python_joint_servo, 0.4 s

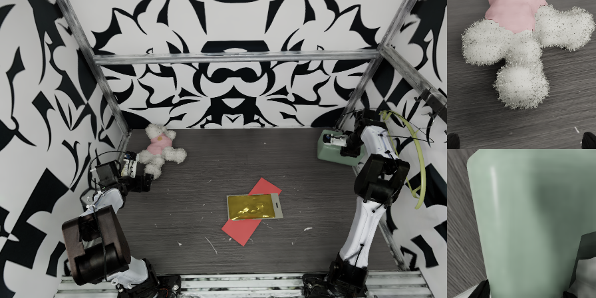R joints -21 137 124 -55 -1 -94, 523 -495 90, 36 -11 -93, 89 -26 38, 52. L joints 22 86 45 -4 26 23, 381 393 114, 75 -14 -65, -17 -98 1, 91. Camera -115 60 883, 63 -1 -77, -2 -100 -1
right.servo_j([-0.361, 2.392, 2.164, -0.960, -0.017, -1.634])
right.gripper.move(0.052)
left.servo_j([0.390, 1.500, 0.780, -0.073, 0.452, 0.398])
left.gripper.move(0.091)

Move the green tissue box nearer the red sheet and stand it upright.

right.servo_j([-0.356, 2.396, 2.276, -1.092, -0.015, -1.630])
right.gripper.move(0.011)
left.servo_j([0.390, 1.500, 0.778, -0.073, 0.452, 0.398])
